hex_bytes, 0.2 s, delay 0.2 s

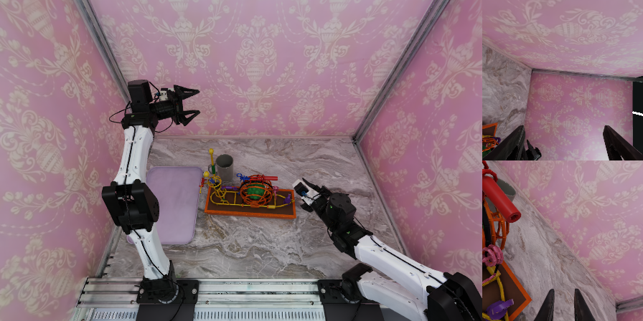R 223 672 432, -35 19 92, 66 -64 39, 20. L -162 472 640, 83 15 54, 12 -99 9, 78. Camera 882, 0 78 63, 100 0 0

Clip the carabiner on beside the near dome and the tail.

7F29C38007776978C39237F16B36FC92A8CF8E32A7
